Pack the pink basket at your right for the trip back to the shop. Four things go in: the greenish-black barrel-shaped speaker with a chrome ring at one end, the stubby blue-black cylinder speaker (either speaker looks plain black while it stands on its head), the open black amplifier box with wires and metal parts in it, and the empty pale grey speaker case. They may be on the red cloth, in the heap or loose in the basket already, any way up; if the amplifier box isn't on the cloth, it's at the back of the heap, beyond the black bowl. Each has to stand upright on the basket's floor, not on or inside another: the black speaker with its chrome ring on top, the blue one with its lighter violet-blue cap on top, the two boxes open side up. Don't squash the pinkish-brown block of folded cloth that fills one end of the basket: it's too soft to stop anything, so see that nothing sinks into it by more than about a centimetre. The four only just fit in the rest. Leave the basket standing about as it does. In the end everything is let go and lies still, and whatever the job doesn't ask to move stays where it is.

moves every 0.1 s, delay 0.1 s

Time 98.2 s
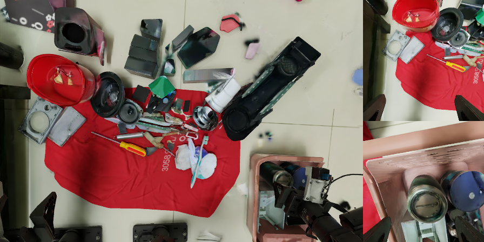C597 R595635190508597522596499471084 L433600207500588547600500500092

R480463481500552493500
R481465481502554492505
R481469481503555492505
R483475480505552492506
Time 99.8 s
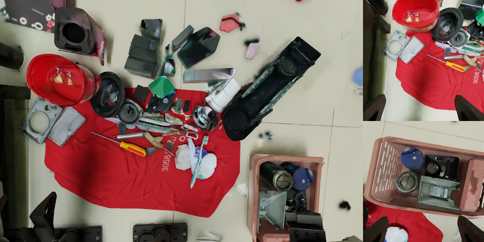C597 R587611177544589505515498401091 L433600207500588547600500500092

R495500498
R495500498
R495500498
R495500498
R495501498
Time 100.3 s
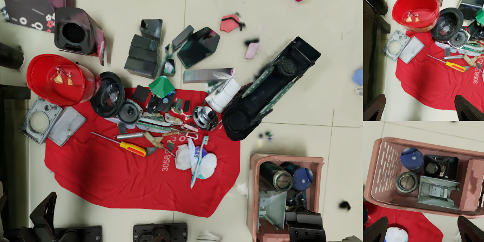C597 R587611177545589504514498401091 L433600207500588547600500500092

R496501497
R498501498
R499502499
R498502499
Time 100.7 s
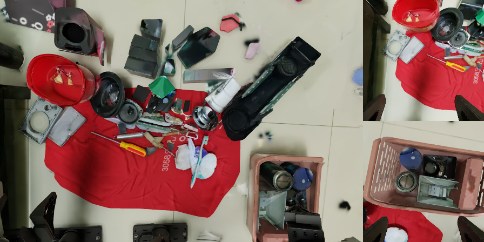C597 R586611177546589503513497401091 L433600207500588547600500500092

R498502499
R498502499
R498502499
R498502499
R499501500
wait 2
R500506499499494501500
R500511499498488503500
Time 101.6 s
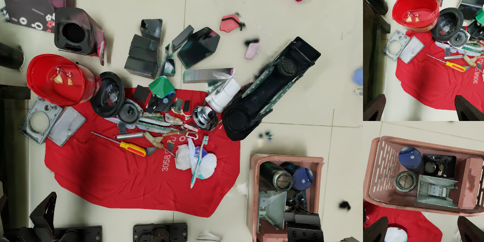C597 R586611176545589503513496401091 L433600207500588547600500500092

R503520498498478505493
R506525500499470506493
R509535498500461508470
R509542500501454510473
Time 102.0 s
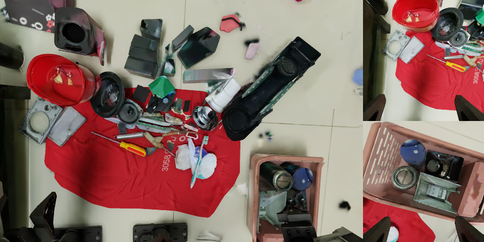C597 R588619174538592512539495408065 L433600207500588547600500500092

R508546501503449509460
R508550503505445508472
R506551504507444505462
R506549505510443502475
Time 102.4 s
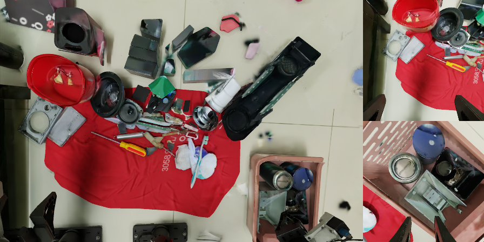C597 R591631172524594525573500431016 L433600207500588547600500500092

R505547506511445500484
R505546505512447498500
R504547506513452496500
R503547506513457494500
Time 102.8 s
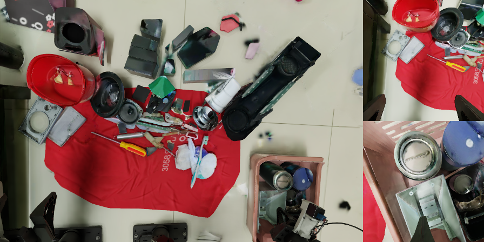C597 R592644171506592539596505474000 L433600207500588547600500500092

R500547513511470496500
R497547518508481499500
R495541517506490501500
R494536515505494503500
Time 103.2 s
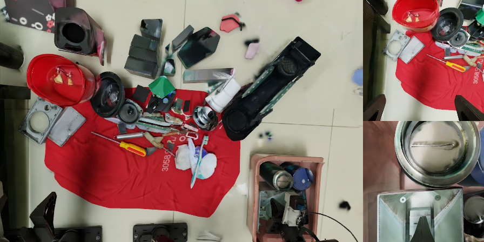C597 R594658173502589545600499496000 L433600207500588547600500500092

R497523516505495503500
R501513518504497503500
R503508518504497502500
R505505519504498501500
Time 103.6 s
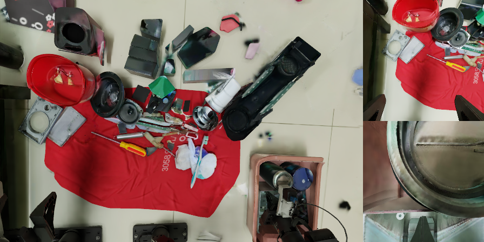C597 R593661177500589545600500500000 L433600207500588547600500500092

R507504518504499501500
R507504517504500501500
R503506514503500503500
R499507511502501504500
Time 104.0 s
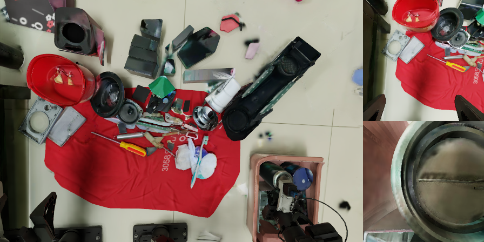C597 R593660180501589545600499500000 L433600207500588547600500500092

R500507510502500503500
R500507509502500503500
R500506509503499503500
R500506509504499503500
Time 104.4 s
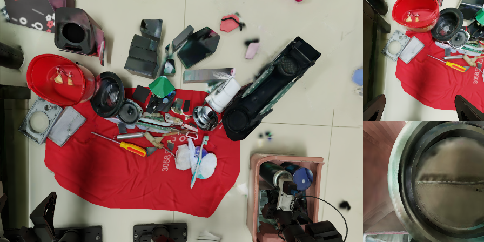C597 R593661180501590544600500499000 L433600207500588547600500500092

R500506509504499503500
R500506509504499503500
R500506509504499503500
R500506509504499503500
R500506509504498503500
R500505509504498502500
R499502508504499502500
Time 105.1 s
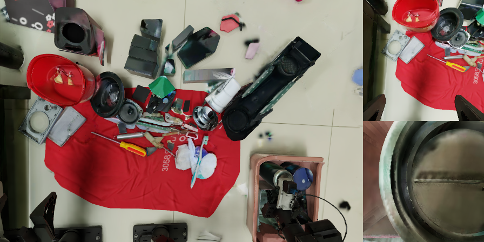C597 R593662180500590544600501498000 L433600207500588547600500500092

R499500508504499501500
R499500508504499501500
R499500508504498501500
R499500508504498501500
R499500508504498501500
R499500508504498501500
R499500508504498501500
R500500507503499501500
R499500507503499501500
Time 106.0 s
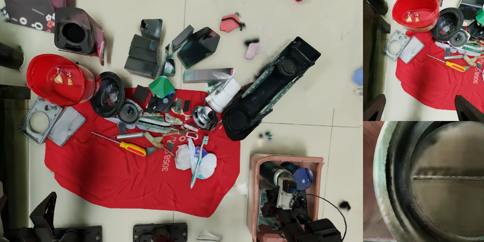C597 R593662181499589545600502499000 L433600207500588547600500500092

R499499505
R499499504
R499499504
R499499504
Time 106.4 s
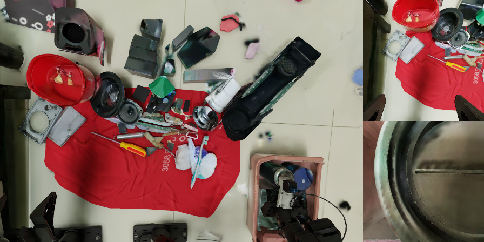C597 R593662181499589546600502499000 L433600207500588547600500500092

R499499503
R499500503
R500500503
R499500503
R497497496502499499500
R495495489503499498500
R498483486503499497500
R501471483502499496500
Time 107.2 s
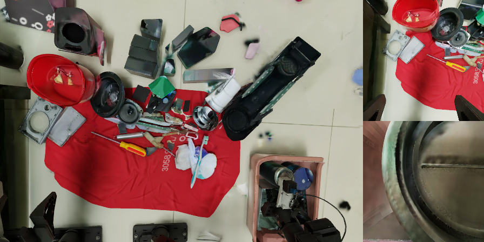C597 R593662182497588548600503500000 L433600207500588547600500500092

R503456480501500494500
R506443478501501490500
R506432476501501488520
R504428473500501487520
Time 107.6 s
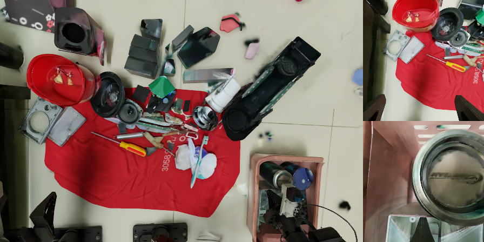C597 R591651179496586551600504502006 L433600207500588547600500500092

R503429474500501485540
R501431474500501485536
R499435476500501485540
R499438477500501485534
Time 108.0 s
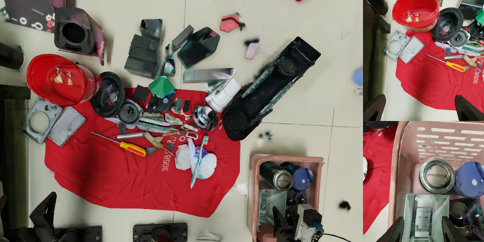C597 R591631175504584554600494502064 L433600207500588547600500500092

R498447479499502486527
R498454480499502487513
R497472482496502493500
R497487483495503497500
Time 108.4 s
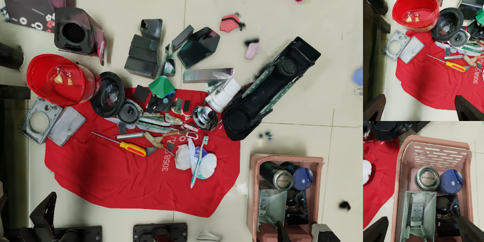C597 R591618173511582557599485502091 L433600207500588547600500500092

R498495484495503498500
R499497485495503499500
R499497484495503498500
R500497485495503498500
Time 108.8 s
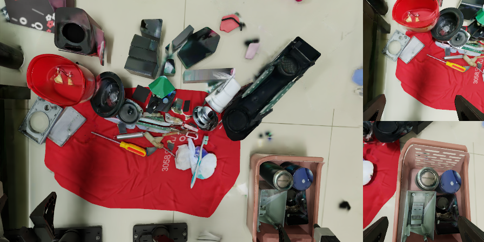C597 R591617173510582557599486502091 L433600207500588547600500500092

R500498485495503498500
R500498485495503498500
R500498485495503498500
R500498485495503498500
R500498485495503498500
R500497486495503498500
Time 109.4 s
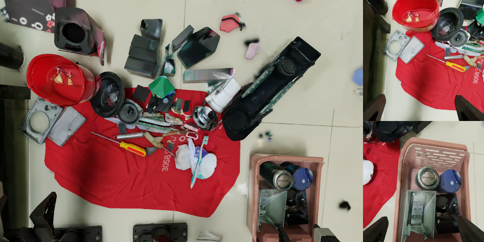C597 R591618171511583555599486501091 L433600207500588547600500500092

R499497489496502498500
R498496494498501498500
R498495496
R498494496
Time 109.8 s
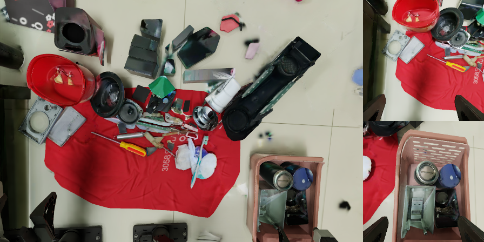C597 R591618169512584553599485501091 L433600207500588547600500500092

R498495497
R498494497
R498494497
R498494497
R498494497
R498494497
R498495498
R498496499
R499499499
hold
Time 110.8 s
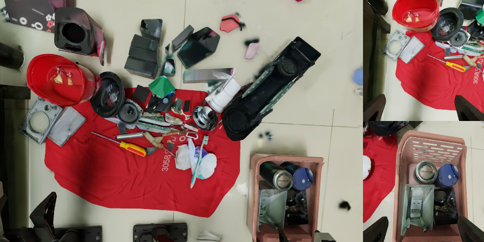C597 R591616169514584553599484501091 L433600207500588547600500500092

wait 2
R503511510496494502500
R506521520492489503500
R513533532489482503500
R516548541486477506500
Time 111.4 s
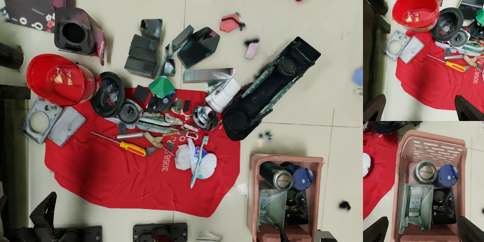C597 R592617173510586549598483509091 L433600207500588547600500500092

R518559545485474505500
R519562545484472503500
R512564535487477503500
R506566526490482503500
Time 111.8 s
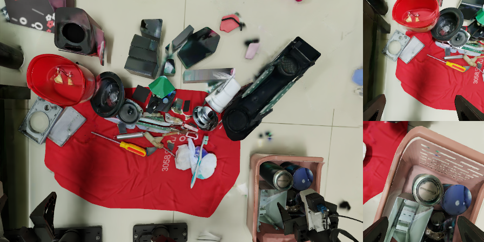C597 R596634188494593537592491538091 L433600207500588547600500500092

R502553514493490501500
R498544508496495501500
R496537505497497502500
R494529505498498502500
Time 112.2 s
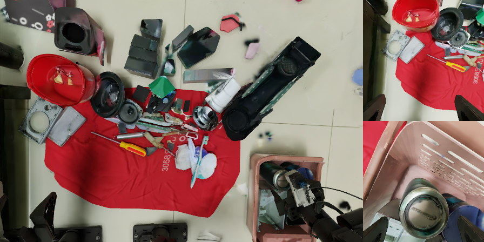C597 R598647191493594533589491544091 L433600207500588547600500500092

R495517506
R494510505
R497506505
R500506503498500500500
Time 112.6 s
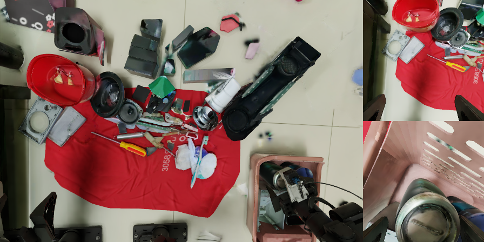C597 R597650191493595532589492545091 L433600207500588547600500500092

R500505504
R500505504
R500505504
R500505504
R500505504
R500505504
R500505504
R500505503
R500504503
R500504502
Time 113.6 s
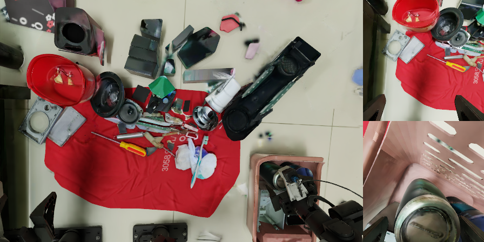C597 R597650191493595530589492545091 L433600207500588547600500500092

R499504502
R499504502
R499504502
R499504502
R499504502
R498503502
R498504502
R499504502
R499503502
R499504501
R499504502
R499504502
R499504501
R498503501
R498504502
R498503502501500502460
R498503501501500502460
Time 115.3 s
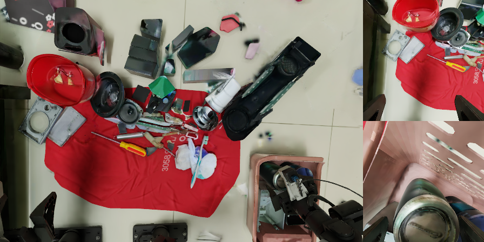C597 R598650191494595530589491545071 L433600207500588547600500500092

R499503502501500502479
R498504501501500502482
R498504501501500502482
R498504501501500502482
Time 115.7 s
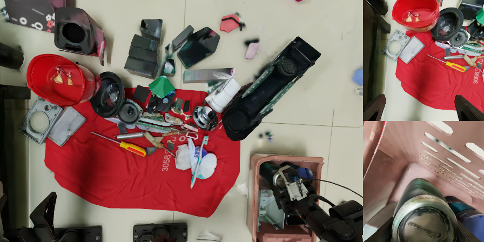C597 R598650191494595530589491545068 L433600207500588547600500500092

R499497502500500501490
R499490502500500500490
R499486506
R498485510
R497489513
R495493515
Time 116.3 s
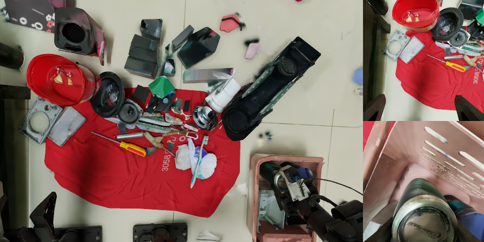C597 R597647193495596529589491546068 L433600207500588547600500500092

R494499512
R493503509502500502490
R494505506
R495504504502501501490
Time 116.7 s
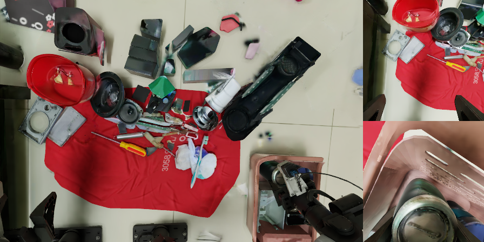C597 R595649195494596528588492546068 L433600207500588547600500500092

R497503504
R495501503
R495499503
R495499503
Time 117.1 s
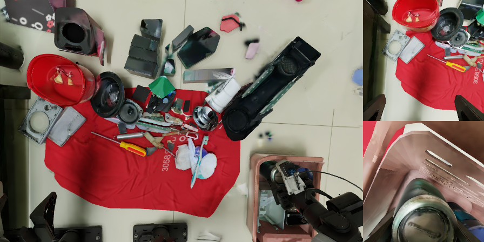C597 R596650195495596528589492545068 L433600207500588547600500500092

R496501500500500502490
R496502498498500502490
R497502498
R498502498
R498502498
R498502499
R498502499
R498502499
R498502498
R498501499
R498502499
R498501499
R498502499
R498502499
R498502499
R498501499
R498501499
R498502499
R498501499
R498502499
R498501499
R498502499
R498501499
R498501499
R498501499
R498501499
R498501499
R498501499
R499502499
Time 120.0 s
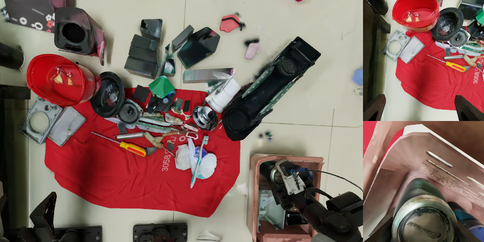C597 R595650195495596527589492545068 L433600207500588547600500500092

R499502499
hold
R500501499500500501520
R500500499500500501520
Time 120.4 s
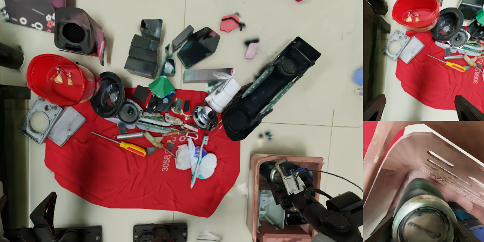C597 R595650195494596527589493545072 L433600207500588547600500500092

R500501500501500501515
R502502502
R502498500
R501494498500500500500
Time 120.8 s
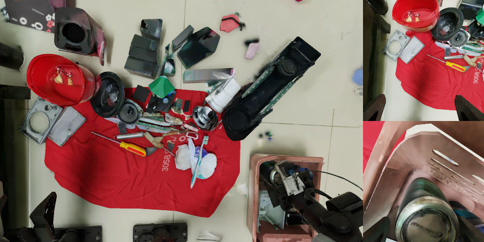C597 R594649194493596526589494545087 L433600207500588547600500500092

R502484496501502499500
R504477494502503499500
R503473488505507499482
R503471484507511500482
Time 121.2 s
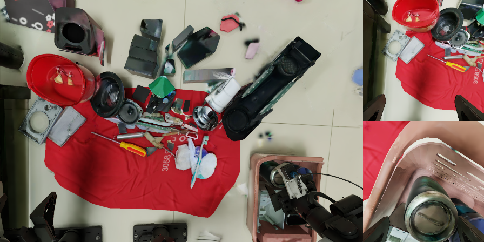C597 R593644193493596525589495545078 L433600207500588547600500500092

R499478476510517503464
R495483472512520504472
R494490470514522504460
R495496470515522505471
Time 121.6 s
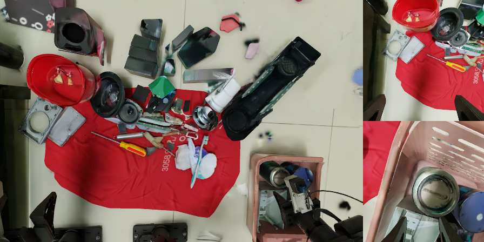C597 R593641183494595532596497527028 L433600207500588547600500500092

R495505475515521506472
R496512479514520505485
R496519488512516504500
R496523494511513503500
